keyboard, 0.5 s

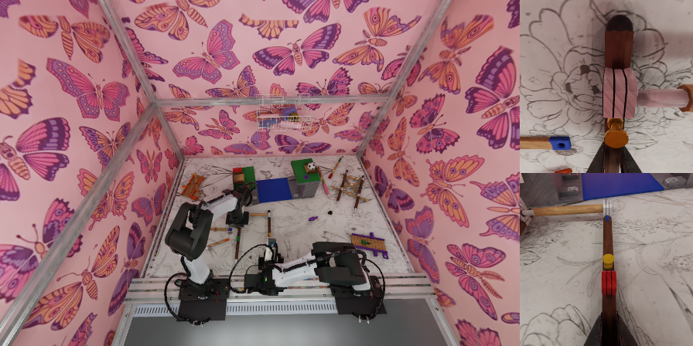R 34 858 270, 0 50 87, 100 4 -2, 12. L -109 864 377, 3 100 -4, 100 -3 -3, 12. Camera 886, -1 77 64, 100 1 0

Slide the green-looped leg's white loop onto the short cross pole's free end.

R> x12 L> d6 r2 w1 i1 x12
